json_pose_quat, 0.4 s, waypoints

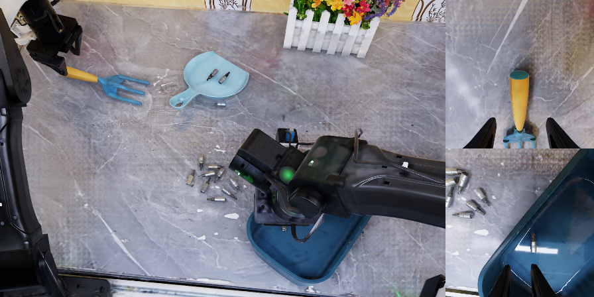R 166 -69 88, 29 8 -95, 9 -99 -6, 21. L 492 403 59, 11 -3 -99, 97 -23 11, 55. Camera -118 -4 726, 52 5 -85, 9 -100 -1
{"right": {"position": [0.166, -0.069, 0.088], "rotation": [0.035, -0.987, -0.042, -0.148], "gripper": 0.021}, "left": {"position": [0.492, 0.403, 0.059], "rotation": [0.046, 0.784, 0.619, 0.032], "gripper": 0.055}}

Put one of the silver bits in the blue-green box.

{"right": {"position": [0.201, -0.033, 0.110], "rotation": [0.018, -0.989, -0.044, -0.139], "gripper": 0.023}, "left": {"gripper": 0.056}}
